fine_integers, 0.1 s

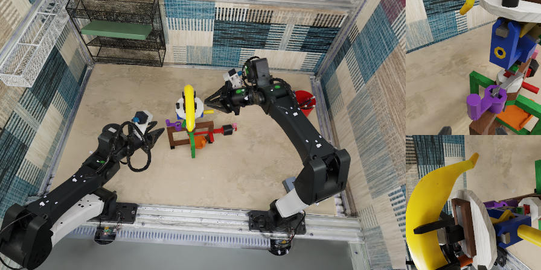R 312 -35 290, 12 86 -49, -4 -49 -87, 12. L 265 142 191, 73 -63 -24, -65 -76 0, 32. Camera -184 -28 946, 49 1 -87, 6 -100 2
31159,-3542,29024,-20789,1129,-1088,1197,26503,14188,19082,20492,-7585,15996,3236

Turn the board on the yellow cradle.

31161,-3541,29034,-20803,1141,-1079,1286,26508,14186,19104,20477,-7584,16015,3312
